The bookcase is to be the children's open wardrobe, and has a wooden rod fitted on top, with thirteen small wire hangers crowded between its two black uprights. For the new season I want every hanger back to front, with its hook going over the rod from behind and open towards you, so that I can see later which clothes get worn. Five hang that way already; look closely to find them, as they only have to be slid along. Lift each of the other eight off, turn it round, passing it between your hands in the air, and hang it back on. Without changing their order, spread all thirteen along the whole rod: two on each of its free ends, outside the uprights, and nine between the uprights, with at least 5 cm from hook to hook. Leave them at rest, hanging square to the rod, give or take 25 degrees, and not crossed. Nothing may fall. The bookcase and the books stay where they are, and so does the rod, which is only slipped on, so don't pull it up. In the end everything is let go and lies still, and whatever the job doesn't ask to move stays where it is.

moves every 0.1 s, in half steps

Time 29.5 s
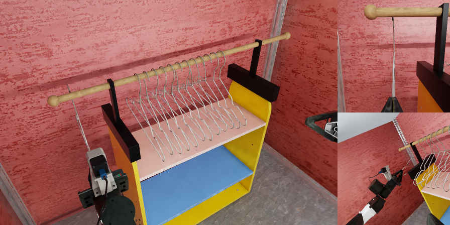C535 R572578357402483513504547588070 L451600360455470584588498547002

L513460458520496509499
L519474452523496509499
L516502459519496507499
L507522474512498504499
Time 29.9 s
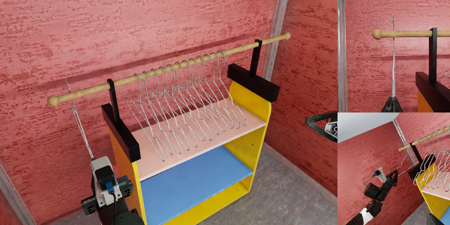C535 R572578357402483513504547588070 L455596352455459580588498548002

L499534491506498501499
L494538499
L494534506498500497499
L492528510494500494499
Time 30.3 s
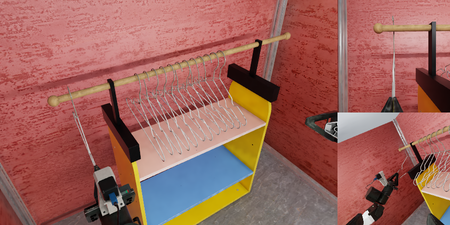C535 R572578357402483513504547588070 L455600351455458579588498548002

L492520510495500496499
L491518508495500496499
L491518508495500496499
L494518509495500496499
L494518509495502496499
L494518509495500496499
L494518509495500496499
L494518509495500496499
L494518509495500496499
L495516508
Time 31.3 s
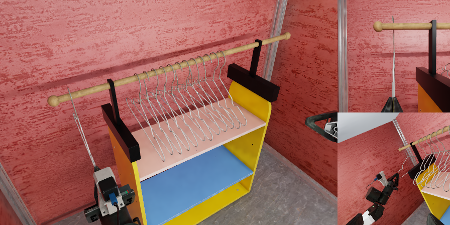C535 R572578357402483513504547588070 L455601352455459579588498548002

L495512508
L495510508
L496508505
L498504504
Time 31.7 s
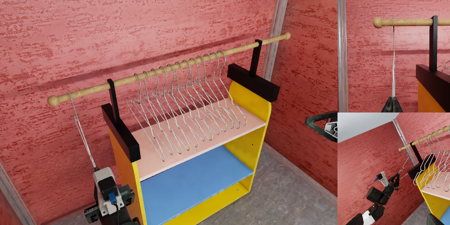C535 R572578357402483513504547588070 L455602352455460580588498548002

hold
hold
hold
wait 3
L499498498500500500529
